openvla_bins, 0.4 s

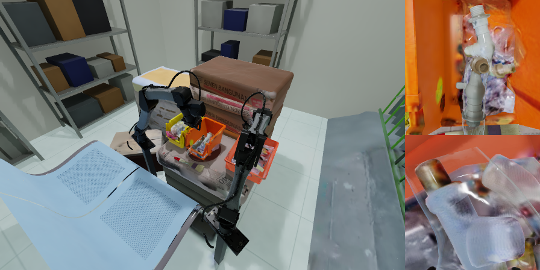R 301 58 1007, 4 62 79, 88 -39 26, 52. L -38 -43 1001, 27 54 80, 81 33 -49, 44. Camera 841, 0 -75 -66

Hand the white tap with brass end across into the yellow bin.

129 101 104 135 130 125 31 128 128 128 128 128 128 122
